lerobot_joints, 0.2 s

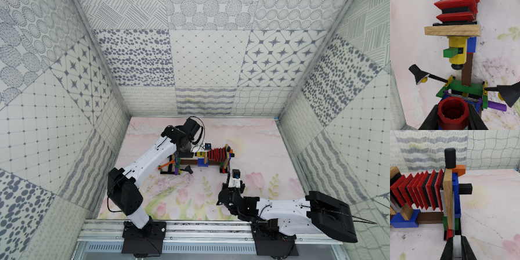R joints 69 75 23 13 67 38, 232 -113 136, 97 -2 -26, -2 -100 -1, 8. L joints -36 95 92 -65 -7 57, 326 99 208, 34 -14 -93, -94 0 -34, 33. Camera -95 65 906, 62 1 -78, 1 -100 0
{"right_j1.pos": 69.5, "right_j2.pos": 75.1, "right_j3.pos": 22.9, "right_j4.pos": 12.9, "right_j5.pos": 67.2, "right_j6.pos": 37.6, "right_grip.pos": 9, "left_j1.pos": -35.7, "left_j2.pos": 95.4, "left_j3.pos": 92.1, "left_j4.pos": -65.1, "left_j5.pos": -7.1, "left_j6.pos": 56.8, "left_grip.pos": 38}

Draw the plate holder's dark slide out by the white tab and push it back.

{"right_j1.pos": 69.5, "right_j2.pos": 75.1, "right_j3.pos": 22.9, "right_j4.pos": 12.9, "right_j5.pos": 67.2, "right_j6.pos": 37.6, "right_grip.pos": 0, "left_j1.pos": -34.8, "left_j2.pos": 97.5, "left_j3.pos": 87.4, "left_j4.pos": -58.0, "left_j5.pos": -6.7, "left_j6.pos": 58.1, "left_grip.pos": 0}
